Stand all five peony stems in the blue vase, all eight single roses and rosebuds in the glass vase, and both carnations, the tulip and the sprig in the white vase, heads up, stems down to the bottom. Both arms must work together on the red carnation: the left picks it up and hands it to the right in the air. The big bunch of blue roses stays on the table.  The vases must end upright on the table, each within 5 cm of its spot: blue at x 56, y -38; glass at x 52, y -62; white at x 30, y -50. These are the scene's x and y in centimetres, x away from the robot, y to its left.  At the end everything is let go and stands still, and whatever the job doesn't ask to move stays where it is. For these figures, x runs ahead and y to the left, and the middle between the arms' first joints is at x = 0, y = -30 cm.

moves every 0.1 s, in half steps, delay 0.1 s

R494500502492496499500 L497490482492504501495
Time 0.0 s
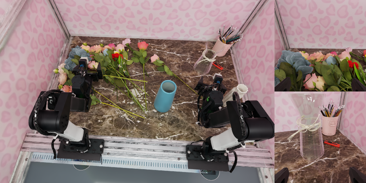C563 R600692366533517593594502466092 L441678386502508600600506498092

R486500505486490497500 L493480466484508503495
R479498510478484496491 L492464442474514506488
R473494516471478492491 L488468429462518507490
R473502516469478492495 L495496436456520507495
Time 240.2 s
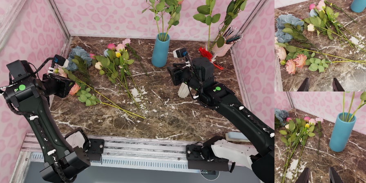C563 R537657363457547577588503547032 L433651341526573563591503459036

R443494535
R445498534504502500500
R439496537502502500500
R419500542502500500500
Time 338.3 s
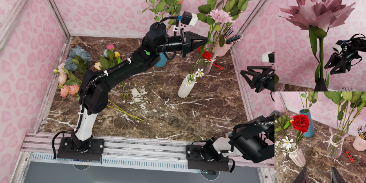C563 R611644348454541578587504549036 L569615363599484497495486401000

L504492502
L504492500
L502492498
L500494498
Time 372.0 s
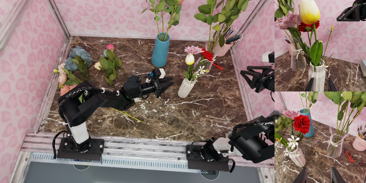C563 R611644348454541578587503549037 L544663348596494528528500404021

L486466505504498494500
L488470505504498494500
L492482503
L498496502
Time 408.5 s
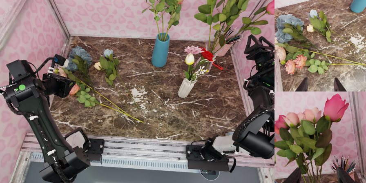C563 R627632383496490599595531507056 L433651341527573563591503458040

R494508476496496506500
R496508472496498506500
R494506472496498506500
R492508479496498506500
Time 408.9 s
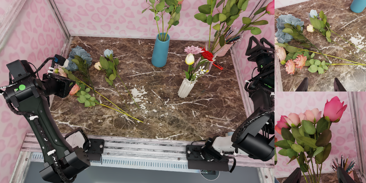C563 R628631381496490599595531507056 L433651341527573563591503458040

R493508485496496506500
R495512488494498506500
R495514490494498506500
R495512490496498506500
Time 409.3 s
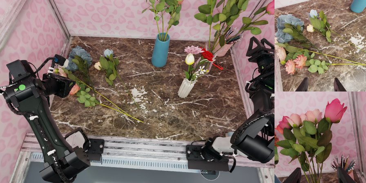C563 R627631380495490599595532507056 L433651341527573563591503458040

R495510490496498506500
R495506490
R498504494
R498502498
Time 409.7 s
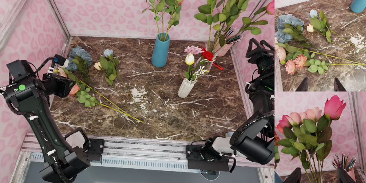C563 R627632379495491599594534508056 L433651341527573563591503458040

R500504500
R500504500
hold
hold
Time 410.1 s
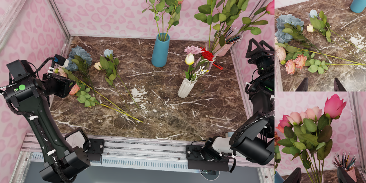C563 R627632379495492600594534508056 L433651341527573563591503458040

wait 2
R477492508498498496500
R453484514493496492500
R427476518489494491500
R417464522489494487500
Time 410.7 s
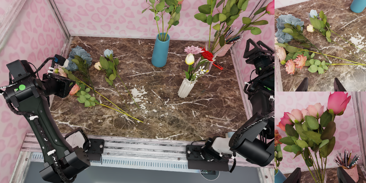C563 R622633379492495600593536509056 L433651341527573563591503458040

R422458524489496483500
R451468520491500485500
R451478520487502487500
R446480522485502487500
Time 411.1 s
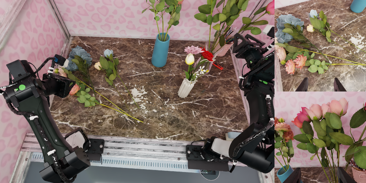C563 R609628382486500599594531514056 L433651341527573563591503458040

R428470524485498485500
R445468516491500485500
R449470516491502485500
R445476518489502485500
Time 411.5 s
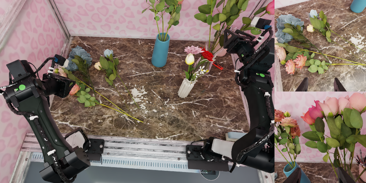C563 R597626386482509598595528515056 L433651341527573563591503458040

R430468524487498485500
R447474520491498487500
R452486526487500487500
R446498528483500485500
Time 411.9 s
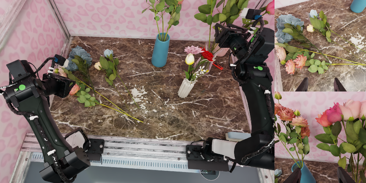C563 R586620387478513597595524518056 L433651341527573563591503458040

R428492534481498485500
R446490524487500487500
R448496522487500485500
R444502522485500485500
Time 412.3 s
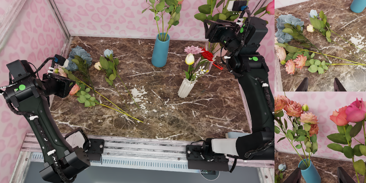C563 R575618390475521595596522520056 L433651341527573563591503458040

R426500528483498483500
R440502523487498485500
R443512518487498485500
R441520517485500485500
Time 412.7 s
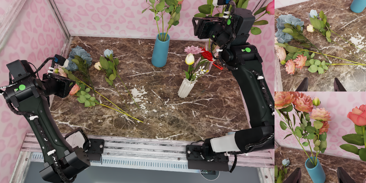C563 R563618392473529592596518523056 L433651341527573563591503458040

R427522520485498483500
R439516517489496487500
R445526514489498487495
R443532512489498487495
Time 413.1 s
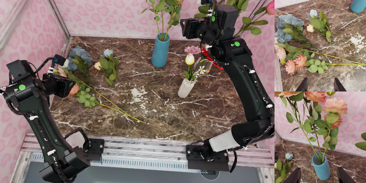C563 R552622393471538588596515525055 L433651341527573563591503458040

R429536512489498485500
R439528511493496489500
R447536510493498489500
R448540508493500489500
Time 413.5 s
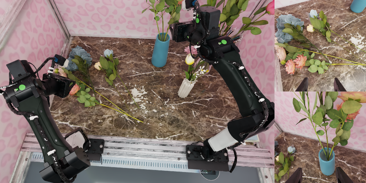C563 R542627392470545584595512528052 L433651341527573563591503458040

R438550507493498489500
R444544508493498490500
R448552508493498490492
R450562508491500491492
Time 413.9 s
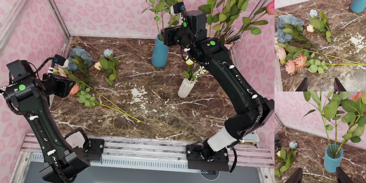C563 R533632391469549582595509530050 L433651341527573563591503458040

R438576503489498491500
R446564506491498493500
R446564508493498492500
R447560510494500494500
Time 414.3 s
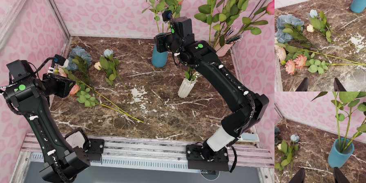C563 R526642390469555577594507533045 L433651341527573563591503458040

R434568507494498494500
R444558506496498494500
R444562506494500494493
R444562506496500494493
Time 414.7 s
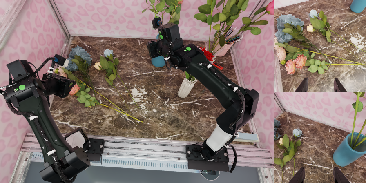C563 R518651388469560574593505535043 L433651341527573563591503458040

R434568505494498494500
R444556506496498494500
R444560506496500494500
R442558507496500494500
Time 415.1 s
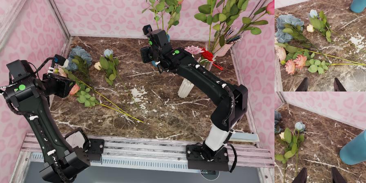C563 R510661387469565569593504537038 L433651341527573563591503458040

R432564503496498494500
R442550505
R440544507498498498492
R438538509500500498492
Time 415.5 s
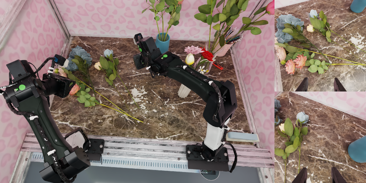C563 R502672384471571564592502540035 L433651341527573563591503458040

R429546510498498498500
R438540507
R440548505498498496500
R440550505498498496500
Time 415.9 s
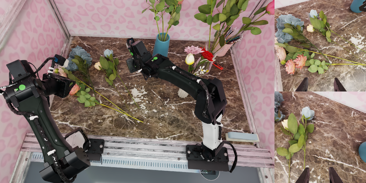C563 R494679384470573561591502542031 L433651341527573563591503458040

R432558503496498494500
R444552500496498494500
R450562502496498494494
R452568508496500494494
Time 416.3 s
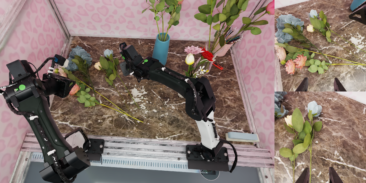C563 R486686384470575559590501544030 L433651341527573563591503458040

R447574512496500494500
R453562510
R463562509
R471552512
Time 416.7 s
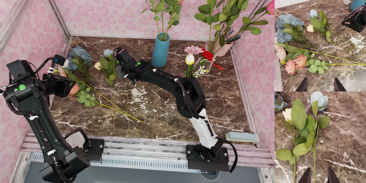C563 R481696384471578556589501545026 L433651341527573563591503458040

R471548518
R471544520
R473538518
R475526516506500502500
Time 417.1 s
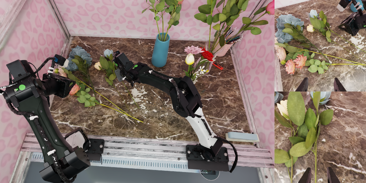C563 R479704385473579554589500545026 L433651341527573563591503458040

R475520516506500502500
R475518516506500502500
R477522516506500502500
R479526514
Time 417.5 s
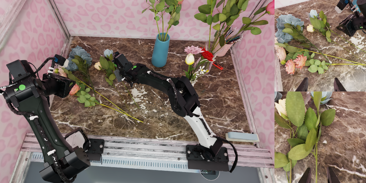C563 R478706386472579555589500545026 L433651341527573563591503458040

R481528514
R481526512
R481520512
R483514511
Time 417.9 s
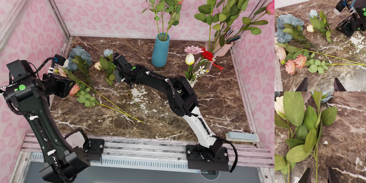C563 R477709387472579555589500545026 L433651341527573563591503458040

R483510509
R485510509
R485510509
R487510509
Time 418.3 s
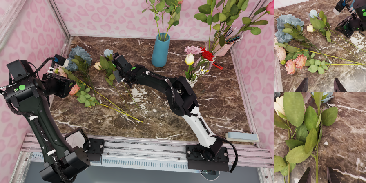C563 R476709387472578555589501545026 L433651341527573563591503458040

R489510507
R492508501
R494502500
R496496500
